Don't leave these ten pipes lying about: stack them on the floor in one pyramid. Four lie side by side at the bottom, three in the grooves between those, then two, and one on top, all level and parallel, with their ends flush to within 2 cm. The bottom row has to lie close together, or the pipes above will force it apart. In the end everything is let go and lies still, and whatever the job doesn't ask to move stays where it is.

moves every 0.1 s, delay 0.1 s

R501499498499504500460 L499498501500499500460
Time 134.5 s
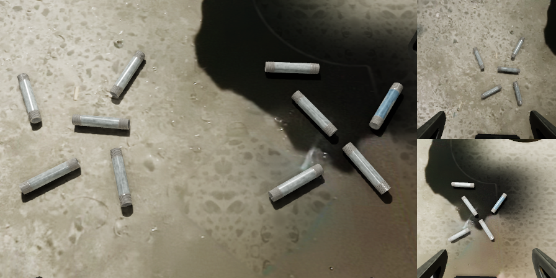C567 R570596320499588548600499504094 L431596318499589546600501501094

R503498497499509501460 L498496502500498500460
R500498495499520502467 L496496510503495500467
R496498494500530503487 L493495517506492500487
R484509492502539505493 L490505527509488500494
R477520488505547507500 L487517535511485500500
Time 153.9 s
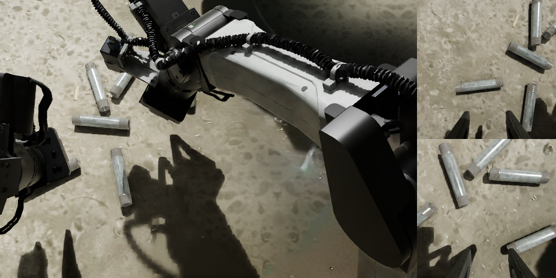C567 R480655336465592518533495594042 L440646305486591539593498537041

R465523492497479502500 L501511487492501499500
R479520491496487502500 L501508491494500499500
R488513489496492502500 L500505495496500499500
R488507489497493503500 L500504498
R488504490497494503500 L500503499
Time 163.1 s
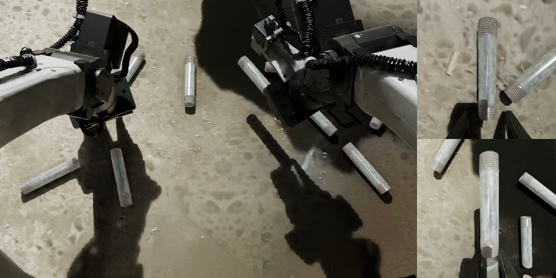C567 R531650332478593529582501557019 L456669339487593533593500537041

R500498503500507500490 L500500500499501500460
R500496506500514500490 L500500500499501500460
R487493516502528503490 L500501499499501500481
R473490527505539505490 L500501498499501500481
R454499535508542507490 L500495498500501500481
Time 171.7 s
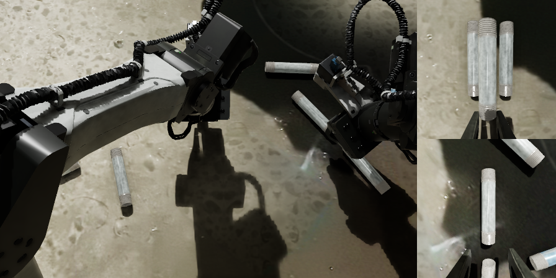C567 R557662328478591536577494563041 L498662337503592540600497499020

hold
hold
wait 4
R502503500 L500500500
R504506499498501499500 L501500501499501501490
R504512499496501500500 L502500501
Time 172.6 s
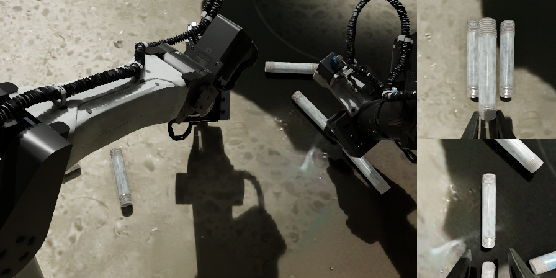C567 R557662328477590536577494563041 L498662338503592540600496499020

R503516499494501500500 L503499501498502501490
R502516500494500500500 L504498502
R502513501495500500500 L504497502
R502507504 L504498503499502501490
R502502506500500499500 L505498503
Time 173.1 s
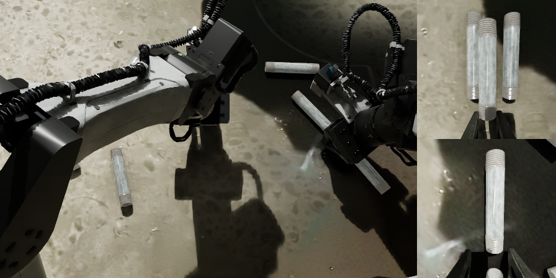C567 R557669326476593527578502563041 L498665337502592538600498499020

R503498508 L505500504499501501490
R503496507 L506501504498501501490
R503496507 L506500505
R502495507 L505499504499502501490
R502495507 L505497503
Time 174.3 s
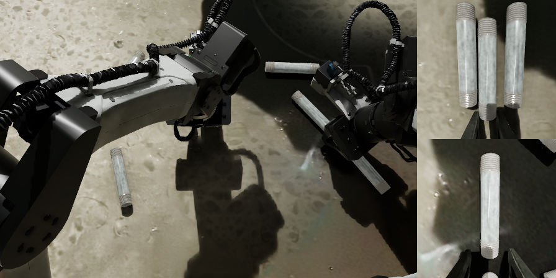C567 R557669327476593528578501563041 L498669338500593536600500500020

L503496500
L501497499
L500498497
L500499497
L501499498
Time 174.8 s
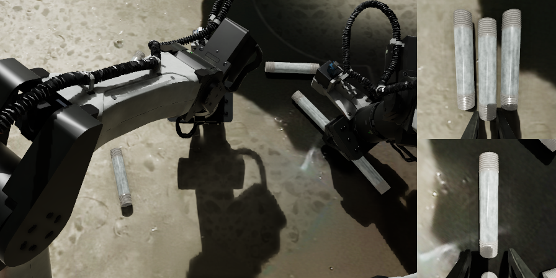C567 R558669327477593528578500563041 L498668338500593536600500499020

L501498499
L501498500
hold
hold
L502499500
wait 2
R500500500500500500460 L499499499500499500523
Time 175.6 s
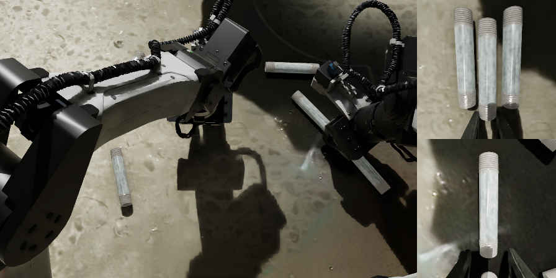C567 R558669327477593528578500563041 L498668338500594535600501498020

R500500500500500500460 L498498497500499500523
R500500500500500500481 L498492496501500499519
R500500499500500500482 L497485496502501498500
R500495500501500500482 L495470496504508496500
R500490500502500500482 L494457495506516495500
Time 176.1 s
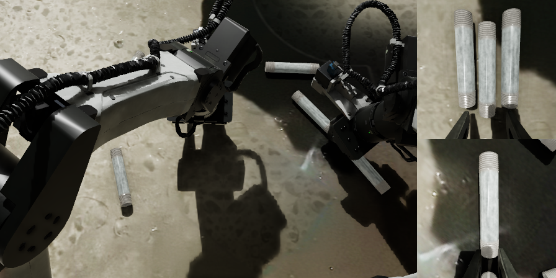C567 R558669327477593528578500563019 L499666339501593536600500497041

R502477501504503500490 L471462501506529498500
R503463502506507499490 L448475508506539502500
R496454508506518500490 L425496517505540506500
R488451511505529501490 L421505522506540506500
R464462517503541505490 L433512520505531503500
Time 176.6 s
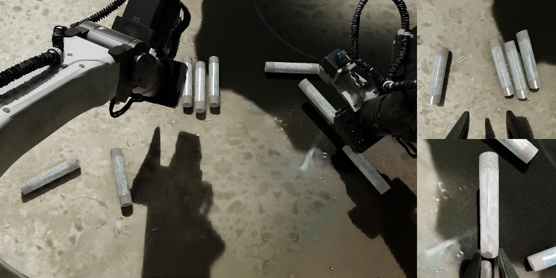C567 R558661330481592535583496556019 L479655343512591539595501469041

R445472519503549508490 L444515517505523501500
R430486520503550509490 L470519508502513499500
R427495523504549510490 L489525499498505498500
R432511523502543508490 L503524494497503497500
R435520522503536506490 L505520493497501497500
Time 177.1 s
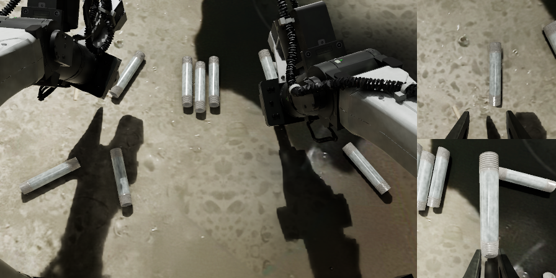C567 R529655334491591539598502519019 L457658349515591539589504455041

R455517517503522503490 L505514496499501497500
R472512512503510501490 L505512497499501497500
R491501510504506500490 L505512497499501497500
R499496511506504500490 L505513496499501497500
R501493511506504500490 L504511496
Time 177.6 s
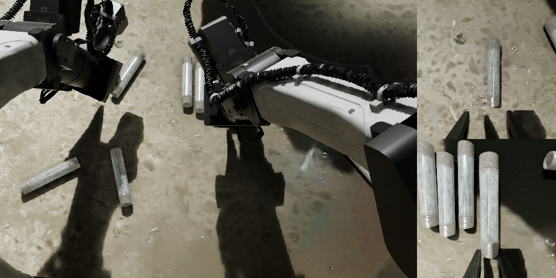C567 R513664335496593536600503503019 L458660348516591538589503455041

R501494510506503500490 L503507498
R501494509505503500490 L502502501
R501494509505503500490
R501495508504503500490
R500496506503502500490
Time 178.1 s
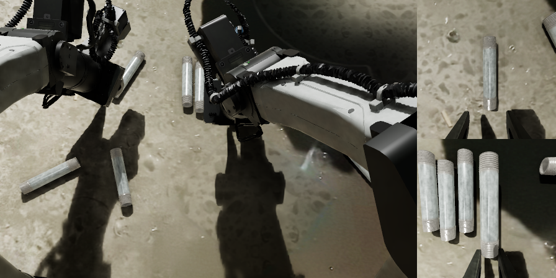C567 R513664337497592539600503501019 L459661348518591538589501454041

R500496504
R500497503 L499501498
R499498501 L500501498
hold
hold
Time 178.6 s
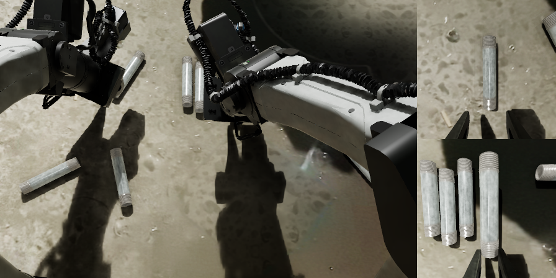C567 R513663338497591540600503500019 L459662347518591538589501454041

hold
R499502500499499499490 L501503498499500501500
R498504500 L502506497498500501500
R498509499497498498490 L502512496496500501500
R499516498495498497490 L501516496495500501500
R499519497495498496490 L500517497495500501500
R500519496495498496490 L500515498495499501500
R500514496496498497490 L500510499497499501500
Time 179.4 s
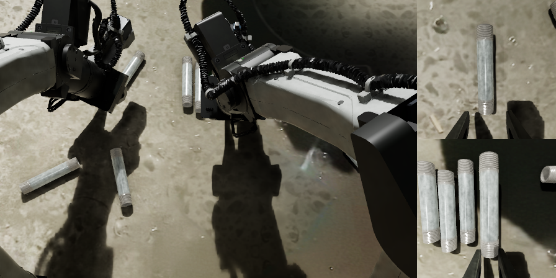C567 R512665339498592539600502499019 L459667346518593532588499453041

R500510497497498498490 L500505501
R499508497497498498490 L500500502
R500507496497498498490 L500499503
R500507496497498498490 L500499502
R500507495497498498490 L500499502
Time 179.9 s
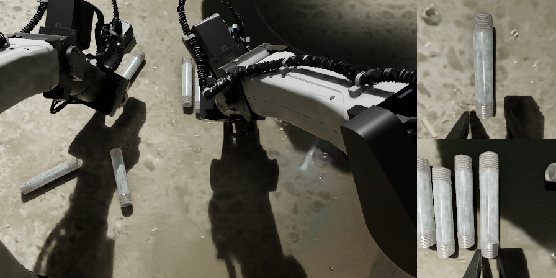C567 R512667339499593538600501499019 L459669345518594530588498453041

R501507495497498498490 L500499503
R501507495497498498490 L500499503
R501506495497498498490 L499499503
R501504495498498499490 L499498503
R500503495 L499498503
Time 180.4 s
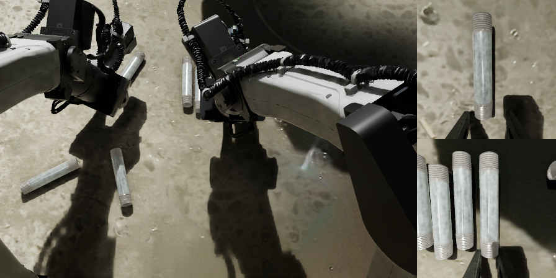C567 R512668339499593537600501500019 L460669345518594530589498454041

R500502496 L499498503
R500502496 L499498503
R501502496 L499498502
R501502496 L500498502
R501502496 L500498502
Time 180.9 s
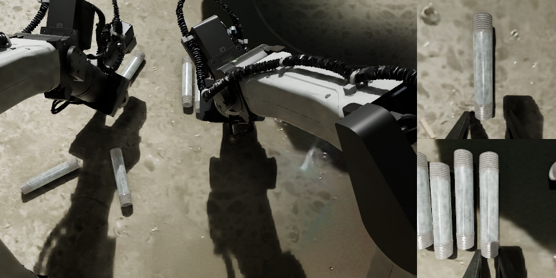C567 R512668339499593537600500501019 L460669345518594530589498454041

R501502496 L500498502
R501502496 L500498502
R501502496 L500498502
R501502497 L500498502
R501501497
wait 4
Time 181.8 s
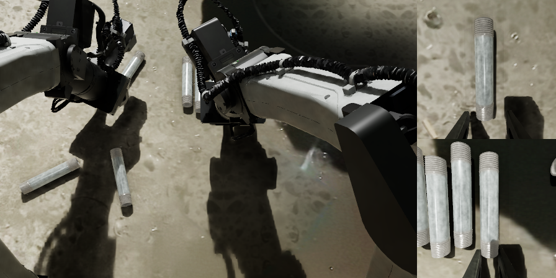C567 R512669338500593536600500501019 L460669346518594531589498454041

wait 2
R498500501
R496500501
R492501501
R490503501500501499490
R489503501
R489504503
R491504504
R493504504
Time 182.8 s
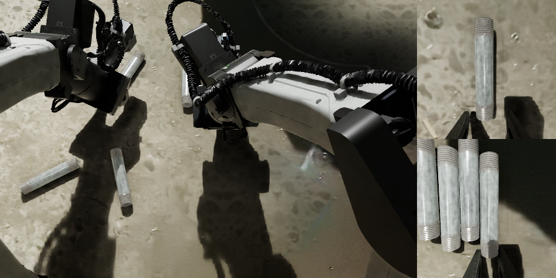C567 R509669337500593536600499502019 L460669346518594531589498454041

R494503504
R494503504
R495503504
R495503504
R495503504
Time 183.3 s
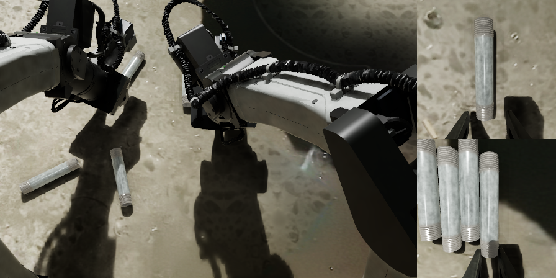C567 R508669337500593536600499502019 L460669346518594531589498454041

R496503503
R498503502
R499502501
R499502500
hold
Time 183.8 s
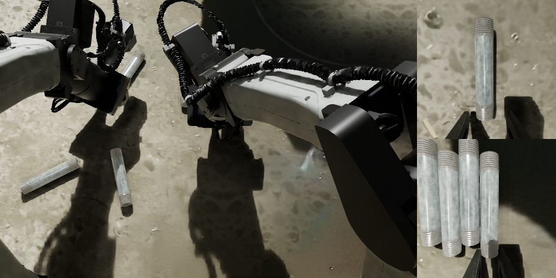C567 R507669338501593536600499501019 L460669346518594531589498454041

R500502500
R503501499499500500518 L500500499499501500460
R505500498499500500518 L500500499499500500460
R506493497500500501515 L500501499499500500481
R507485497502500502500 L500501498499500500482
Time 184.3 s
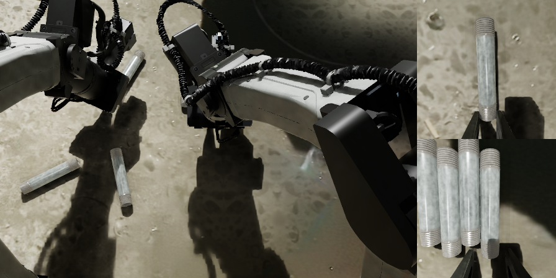C567 R507670337501594535600499501036 L460669346517593531589499454019

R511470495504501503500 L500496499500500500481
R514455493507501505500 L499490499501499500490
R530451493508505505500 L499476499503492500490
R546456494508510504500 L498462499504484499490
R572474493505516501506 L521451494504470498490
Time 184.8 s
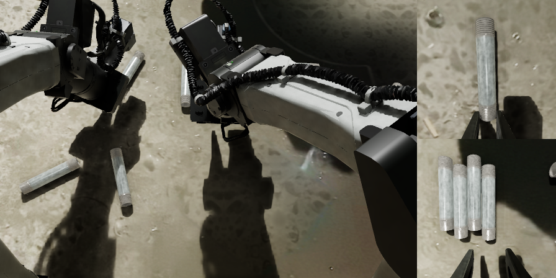C567 R509660337496591541600505499036 L459668346516594530590498457019

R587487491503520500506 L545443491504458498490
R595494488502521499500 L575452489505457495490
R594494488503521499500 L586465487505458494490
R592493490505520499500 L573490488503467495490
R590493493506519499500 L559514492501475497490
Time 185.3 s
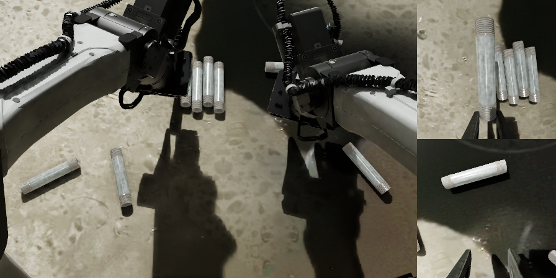C567 R544658334509591540595504469041 L489651343509591540599496487019

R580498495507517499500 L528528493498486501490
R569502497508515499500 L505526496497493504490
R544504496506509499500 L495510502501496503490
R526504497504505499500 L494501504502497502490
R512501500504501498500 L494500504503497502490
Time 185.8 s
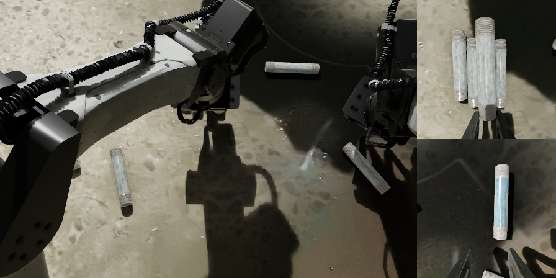C567 R573661331520591536583504445041 L502659340505593537600496497019

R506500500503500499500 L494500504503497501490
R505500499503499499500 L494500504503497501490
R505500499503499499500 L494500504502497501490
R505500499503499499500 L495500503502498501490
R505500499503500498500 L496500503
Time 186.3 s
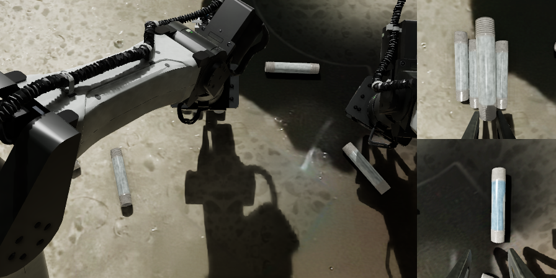C567 R573662331519591537584504445041 L501659341504593537600497498019

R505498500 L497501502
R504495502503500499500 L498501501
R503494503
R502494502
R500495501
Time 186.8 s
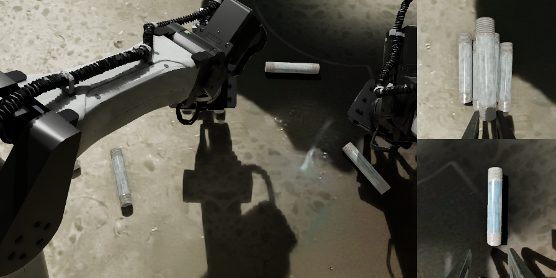C567 R574663331520590538584504445041 L500659341502592538600498499019

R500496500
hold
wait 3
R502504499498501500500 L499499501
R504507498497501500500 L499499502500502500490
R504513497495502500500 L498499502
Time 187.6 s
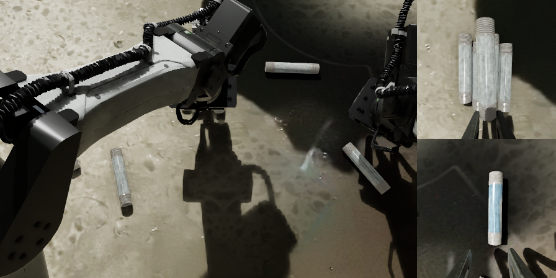C567 R575662332520590539584505446041 L500659341502592539600498500019

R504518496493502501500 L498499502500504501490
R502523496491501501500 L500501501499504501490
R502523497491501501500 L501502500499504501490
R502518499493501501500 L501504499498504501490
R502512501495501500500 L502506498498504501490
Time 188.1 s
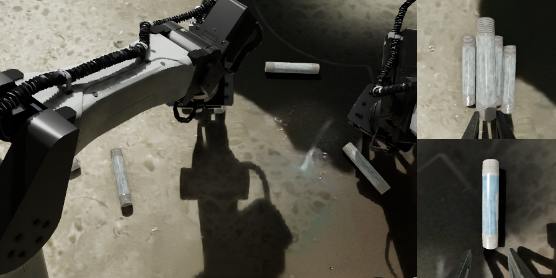C567 R575667330520592533583502445041 L499659342502592539600498500019

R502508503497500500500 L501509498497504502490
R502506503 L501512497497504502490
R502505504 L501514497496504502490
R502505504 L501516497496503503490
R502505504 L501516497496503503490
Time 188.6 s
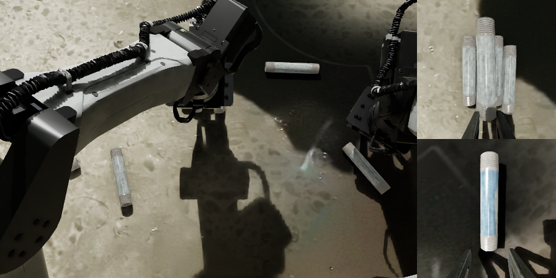C567 R575668329520593531583501445041 L499660342502592538600499499019

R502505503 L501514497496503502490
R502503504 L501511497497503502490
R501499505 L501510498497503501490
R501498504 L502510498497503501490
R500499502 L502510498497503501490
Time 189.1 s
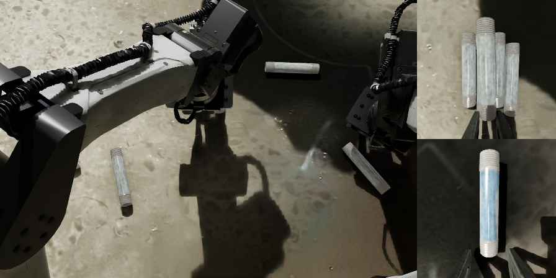C567 R576669330520593530583500445041 L498661342501593537600499499019

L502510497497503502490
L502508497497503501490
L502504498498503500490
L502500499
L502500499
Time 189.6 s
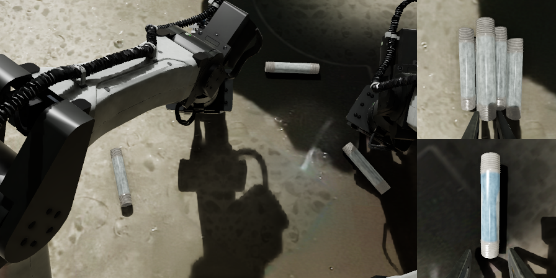C567 R576669330520593530583500445041 L498664341500594535600501497019

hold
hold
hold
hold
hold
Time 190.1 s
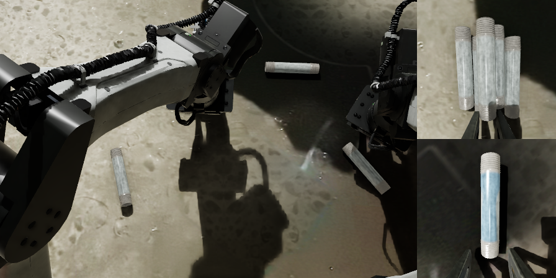C567 R576669330520593530583500445041 L499664341501594534600500496019

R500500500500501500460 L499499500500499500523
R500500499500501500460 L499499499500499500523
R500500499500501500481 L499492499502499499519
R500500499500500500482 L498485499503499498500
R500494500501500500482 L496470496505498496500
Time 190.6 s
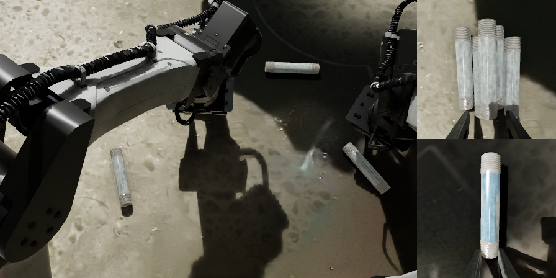C567 R576669330520593530583500445019 L499664341501594535600500496041

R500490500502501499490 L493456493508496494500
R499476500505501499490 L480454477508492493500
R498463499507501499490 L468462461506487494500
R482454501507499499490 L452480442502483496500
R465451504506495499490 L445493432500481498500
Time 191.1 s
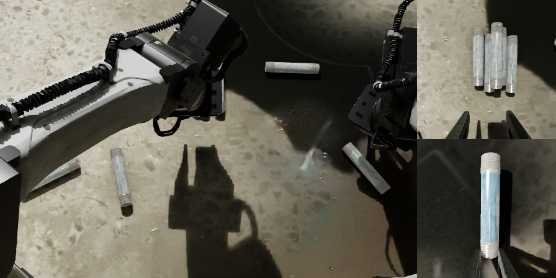C567 R575665330520593532583501444019 L493653334506591541600493501041

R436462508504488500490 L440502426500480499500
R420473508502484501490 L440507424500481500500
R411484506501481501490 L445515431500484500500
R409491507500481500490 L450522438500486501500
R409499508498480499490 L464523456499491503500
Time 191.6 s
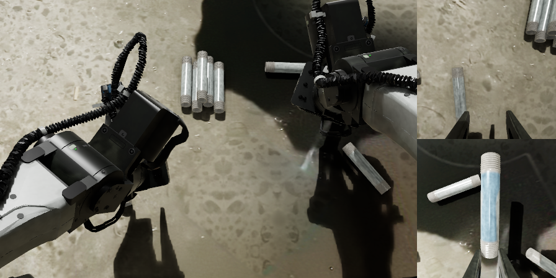C567 R545653335509590543594506467019 L474655306503590543597488519041

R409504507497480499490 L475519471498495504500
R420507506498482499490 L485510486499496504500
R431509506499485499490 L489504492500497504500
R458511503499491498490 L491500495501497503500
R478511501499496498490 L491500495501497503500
